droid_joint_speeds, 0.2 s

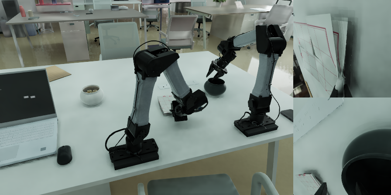R joints -6 99 72 -50 -26 27, 361 -274 108, 23 41 -88, -44 -76 -47, 40. L joints -77 99 40 -11 -47 27, 186 43 29, 76 -6 -65, -64 8 -76, 9. Camera -555 434 631, 81 -26 -53, -30 -95 1

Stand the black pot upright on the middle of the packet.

[0.04, 0.05, -0.07, 0.14, 0.01, 0.04, 0.56, 0.00, 0.00, 0.00, 0.00, 0.00, 0.00, 1.00]
